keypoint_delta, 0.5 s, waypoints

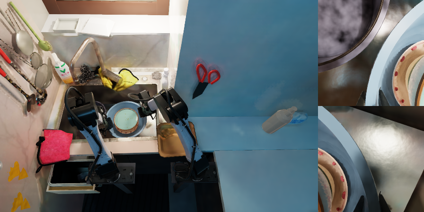R -73 1053 563, -25 92 29, 91 12 41, 16. L -296 1042 462, -1 93 38, 92 -14 38, 14. Camera 1134, 2 86 51, 100 -3 0

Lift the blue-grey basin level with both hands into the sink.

R511523486531510493502505479 L505506488496503490522501501
